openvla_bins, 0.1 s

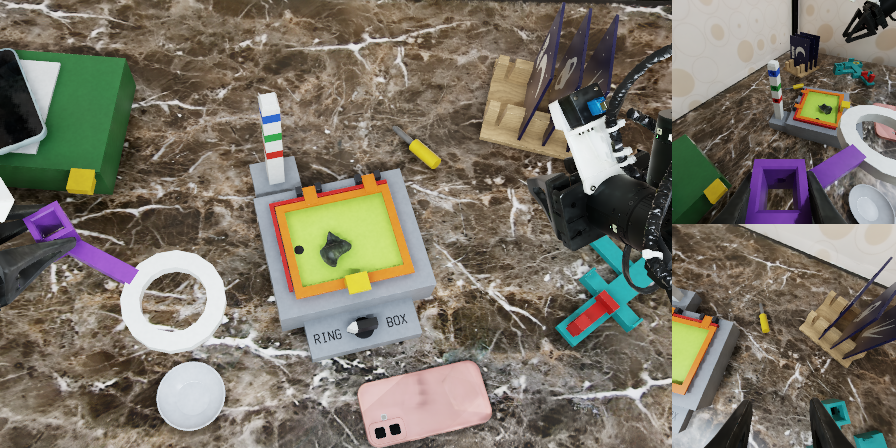R 232 -51 749, -32 -34 88, 89 -43 16, 43. L -267 5 662, 75 -36 55, 57 78 -25, 34. Camera 850, 4 -40 -92

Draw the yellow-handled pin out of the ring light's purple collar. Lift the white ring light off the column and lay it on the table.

133 131 119 130 128 131 119 123 129 145 127 126 124 79
